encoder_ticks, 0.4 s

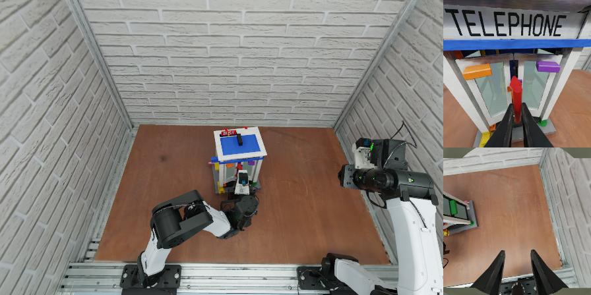R joints -8 61 78 -73 0 0, 247 -340 292, 56 -8 -83, -15 -99 0, 40. L joints -63 115 47 57 -62 -10, 328 -9 141, 100 -1 -8, -1 -100 0, 10. Camera -121 68 897, 62 0 -78, 1 -100 1
1962,2740,2935,1222,2052,2050,40,1336,3356,2584,2694,1345,1938,10

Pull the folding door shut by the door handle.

1962,2740,2935,1222,2052,2050,40,1321,3339,2565,2670,1338,1920,0
